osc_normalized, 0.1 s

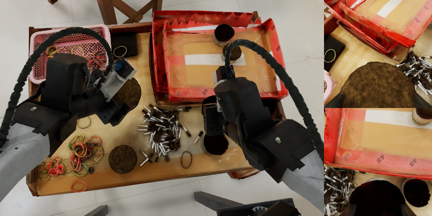R 289 -179 111, 52 2 -85, 3 -100 -1, 49. L 356 44 108, 37 -61 -70, -84 -54 2, 81. Camera 151 4 655, 27 -9 -96, -13 -99 6

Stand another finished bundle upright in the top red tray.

[-0.001, -0.002, 0.034, 0.000, 0.000, 0.000, 0.84, 0.003, 0.000, 0.034, 0.000, 0.000, 0.000, 0.12]
